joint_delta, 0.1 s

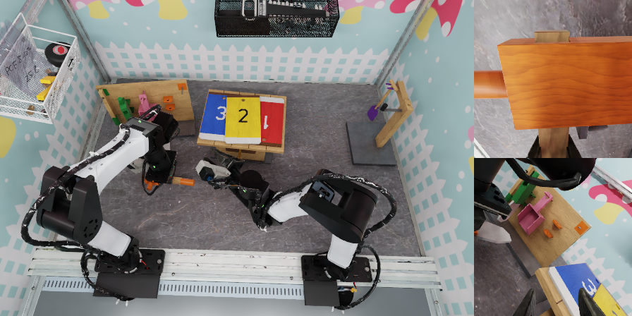R joints 59 103 36 67 16 -43, 279 73 179, 73 68 -1, 51 -53 67, 37. L joints -19 88 63 -66 5 -101, 235 206 99, -5 -8 -100, 99 -15 -4, 18. Camera -139 -19 922, 48 2 -87, 4 -100 0

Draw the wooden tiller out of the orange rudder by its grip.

R521490469517457379499 L498515551440513513482
